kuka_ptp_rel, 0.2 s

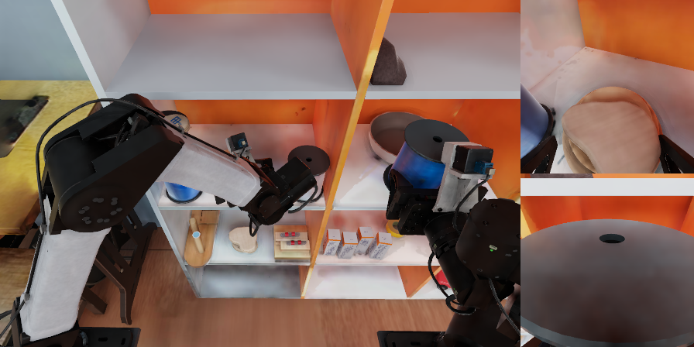R joints 49 11 13 -14 48 9, 217 -253 496, 99 0 -13, 0 -100 -1, 75. L joints -55 125 73 -19 -67 -68, 366 59 339, 83 42 -37, 45 -89 -3, 94. Camera -93 -10 862, 65 2 -76, 1 -100 -1

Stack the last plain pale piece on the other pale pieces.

R: GRIP(34.2)
L: PTP_REL {A1 0.96, A2 0.10, A3 -0.58, A4 2.67, A5 0.39, A6 2.14}
L: GRIP(94.6)
